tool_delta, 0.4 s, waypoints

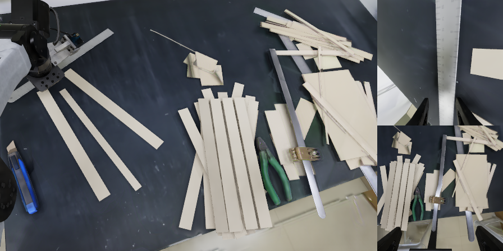R 369 295 215, -10 89 45, 98 0 22, 95. L -307 574 408, -33 86 38, 65 50 -57, 36. Camera 599, 10 89 44, 99 -11 0

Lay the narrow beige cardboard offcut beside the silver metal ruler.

R500500500 L499580418484480451501
